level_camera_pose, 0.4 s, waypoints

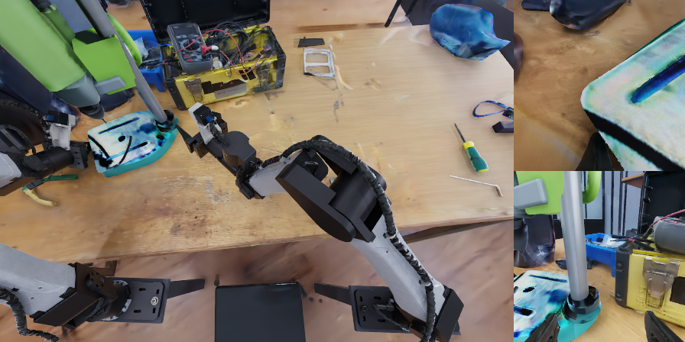R -179 454 363, -73 -11 68, 68 0 73, 72. L -502 543 343, 8 63 77, 99 5 -14, 0. Camera 557, -1 90 43, 100 1 0
R455614341427489568568500573072 L375636336508563577599505486000

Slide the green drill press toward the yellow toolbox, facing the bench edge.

R455614341427489568568500573071 L384635336518562576598499478000
